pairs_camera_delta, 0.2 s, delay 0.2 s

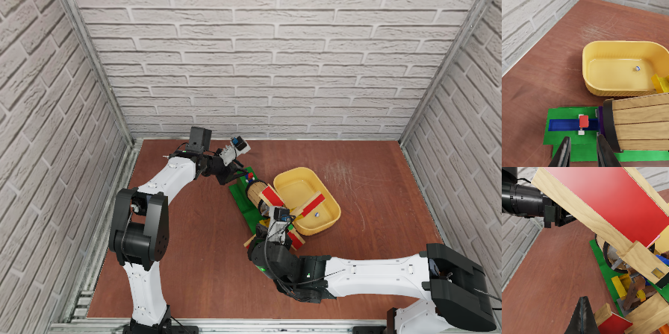R 22 166 786, -32 -44 84, 91 12 41, 0. L -30 9 940, 73 11 67, 42 70 -58, 23. Camera 901, 0 -63 -77

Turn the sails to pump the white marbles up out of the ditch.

R: position x=+16 y=+33 z=+20 rotation rx=+0.5 ry=+1.6 rz=+1.5 | L: position x=+0 y=+0 z=+0 rotation rx=-0.1 ry=+0.1 rz=+0.0 grip=-1
